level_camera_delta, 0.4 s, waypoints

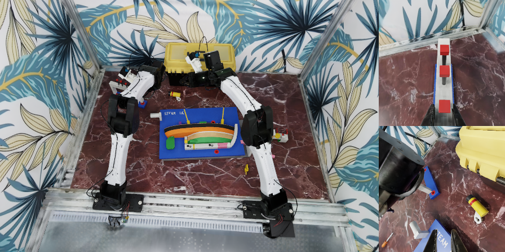R -23 804 695, -80 53 28, 58 56 59, 15. L -286 871 705, -78 56 29, 35 1 94, 18. Camera 979, 1 87 50, 100 -1 0

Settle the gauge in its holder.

R500500500500500500499 L499509501499500500482
